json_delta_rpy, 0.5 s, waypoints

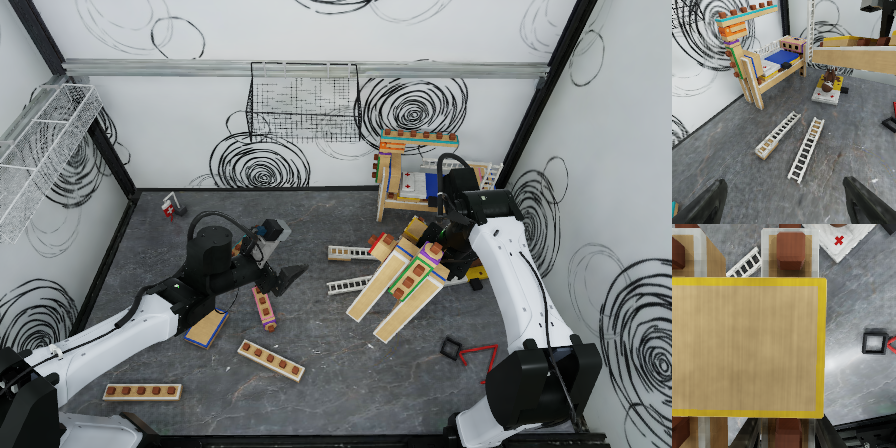R 306 -251 235, 22 16 -96, -55 -80 -26, 32. L 333 31 245, 57 -75 -32, -81 -57 -10, 83. Camera -131 -49 897, 64 -2 -77, -1 -100 1

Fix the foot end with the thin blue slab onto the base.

{"right": {"position": {"x": -4.8, "y": -3.7, "z": 4.4}, "rotation": {"roll": -1.3, "pitch": -2.1, "yaw": 1.9}, "grip": 0.00}, "left": {"position": {"x": -5.8, "y": 112.8, "z": -130.7}, "rotation": {"roll": 27.2, "pitch": 25.1, "yaw": 24.5}, "grip": 0.93}}
